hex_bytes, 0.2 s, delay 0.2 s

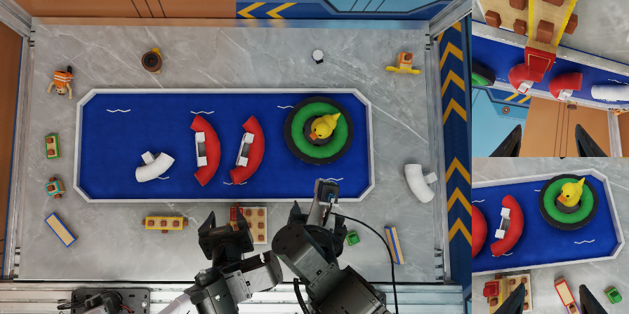R 154 649 -42, 9 81 58, 99 -1 -14, 53. L -18 722 -62, -3 75 66, -96 15 -22, 56. Camera 860, 1 100 10, 100 -1 0

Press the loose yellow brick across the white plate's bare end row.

8008008008008008006E975596D86F71A9AC51D62F
